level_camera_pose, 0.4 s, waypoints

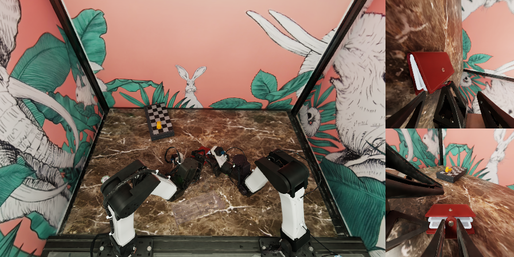R 86 822 495, -75 22 63, 64 -2 77, 21. L 50 801 474, 43 39 81, 19 -92 34, 90. Camera 878, 1 77 64, 100 -2 0
R522706374425522563564498577021 L513700368543539581519408534090

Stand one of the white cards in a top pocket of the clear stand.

R521710372424526560562501579015 L512700370544540581519408535090
